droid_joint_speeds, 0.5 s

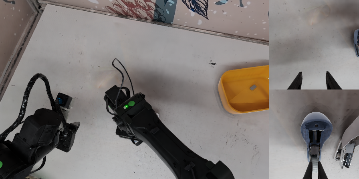R joints 50 131 108 -70 0 50, 271 25 35, -6 -5 -100, 0 -100 5, 11. L joints -25 56 39 -39 -8 -13, 245 219 133, 57 -10 -82, -17 -99 1, 44. Camera 157 5 760, 35 7 -93, 21 -98 0

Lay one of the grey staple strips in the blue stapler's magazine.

[0.00, 0.04, 0.05, -0.02, 0.00, 0.00, 0.95, 0.00, 0.00, 0.00, 0.00, 0.00, 0.00, 0.55]
